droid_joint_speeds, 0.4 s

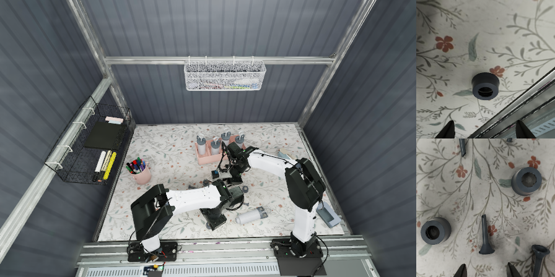R joints 36 112 79 -48 -22 -64, 284 -22 60, -10 40 -91, 98 21 -2, 38. L joints -66 101 68 -68 1 -8, 103 62 65, -9 15 -98, -85 -52 0, 55. Camera -127 74 900, 64 -1 -77, -2 -100 0

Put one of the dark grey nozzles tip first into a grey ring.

[-0.01, 0.11, -0.04, 0.08, -0.03, -0.16, 0.59, 0.00, 0.08, -0.14, 0.22, 0.00, 0.00, 0.40]
